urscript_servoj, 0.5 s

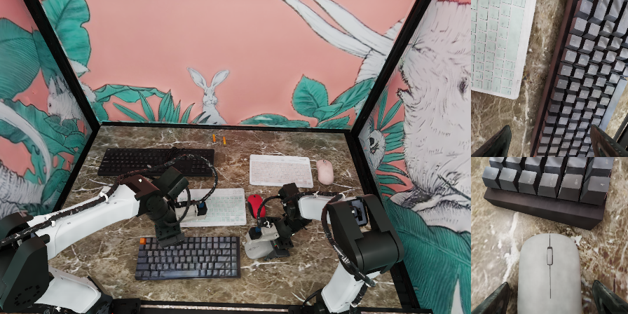R joints 17 98 44 -37 -36 -93, 207 -141 19, -19 56 -81, 95 32 0, 84. L joints -41 83 58 -55 6 34, 210 123 107, 6 -19 -98, -95 -32 1, 81. Camera -126 -44 869, 63 0 -77, 3 -100 2
servoj([0.2958, 1.7056, 0.7687, -0.6481, -0.6248, -1.6266]) # right
rq_move(19) # right
servoj([-0.7105, 1.4541, 1.0108, -0.9597, 0.1109, 0.5876]) # left
rq_move(28) # left

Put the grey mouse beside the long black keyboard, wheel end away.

servoj([0.2931, 1.7020, 0.7623, -0.6446, -0.6261, -1.6291]) # right
rq_move(136) # right
